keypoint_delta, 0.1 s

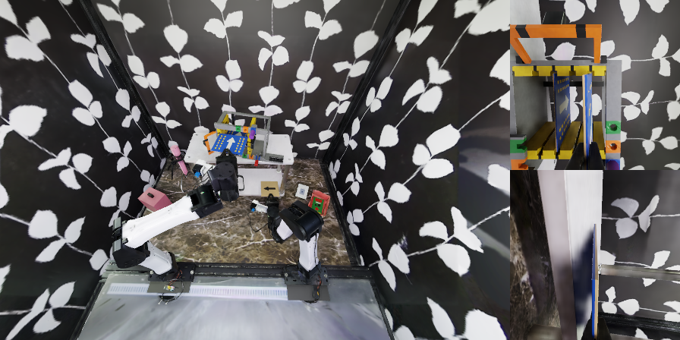R 106 827 496, 0 14 99, 0 -99 14, 3. L -96 442 451, -15 0 99, -1 -100 0, 3. Camera 908, 2 77 64, 100 -2 0

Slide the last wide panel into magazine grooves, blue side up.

R501492498500494500500503499 L500500500500505500500496500
